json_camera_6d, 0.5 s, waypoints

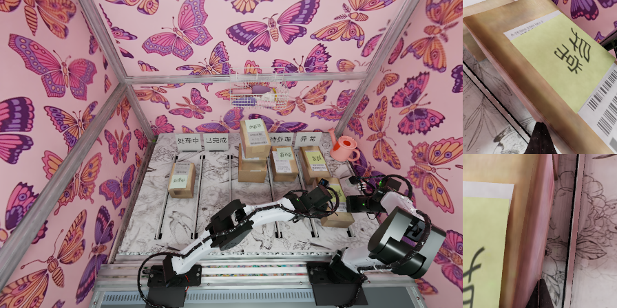R 495 219 857, -26 21 94, 97 6 25, 0. L 374 214 832, 65 12 75, 67 38 -63, 0. Camera 887, -1 -62 -78
{"right": {"position": [0.495, 0.219, 0.857], "rotation": [-0.002, -0.975, 0.221, 0.966, 0.055, 0.252], "gripper": 0.000}, "left": {"position": [0.374, 0.214, 0.832], "rotation": [0.365, -0.916, -0.169, 0.671, 0.385, -0.634], "gripper": 0.000}}

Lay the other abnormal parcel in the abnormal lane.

{"right": {"position": [0.468, 0.229, 0.854], "rotation": [0.028, -0.974, 0.223, 0.921, 0.112, 0.374], "gripper": 0.000}, "left": {"position": [0.397, 0.213, 0.814], "rotation": [0.326, -0.920, -0.220, 0.614, 0.383, -0.690], "gripper": 0.000}}
